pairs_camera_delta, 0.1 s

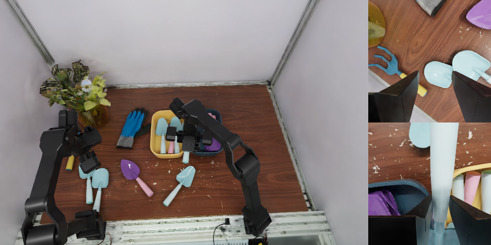R 17 95 949, -6 58 81, -99 -12 1, 16. L -378 112 862, -6 26 96, 56 81 -19, 37. Camera 967, 1 -53 -84

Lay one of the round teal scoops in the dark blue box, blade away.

R: position x=+36 y=-48 z=+30 rotation rx=+2.0 ry=-0.9 rz=-4.2 grip=-16 | L: position x=+0 y=+0 z=+0 rotation rx=+0.0 ry=+0.0 rz=+0.0 grip=+1
